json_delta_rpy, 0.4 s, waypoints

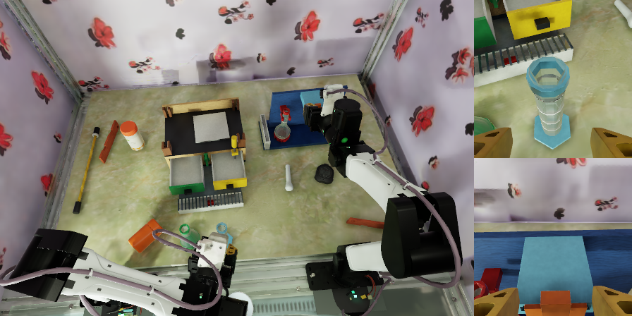R 432 -284 205, 95 3 -32, 4 -100 1, 44. L 71 28 112, 83 -24 -50, -28 -96 -1, 49. Camera -117 -19 841, 52 -2 -85, -7 -100 -2

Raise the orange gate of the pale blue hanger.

{"right": {"position": {"x": 4.0, "y": 0.9, "z": -11.7}, "rotation": {"roll": 0.2, "pitch": 1.6, "yaw": 0.5}}, "left": {"position": {"x": 0.1, "y": 0.2, "z": -0.1}, "rotation": {"roll": 0.1, "pitch": 0.0, "yaw": 0.0}}}
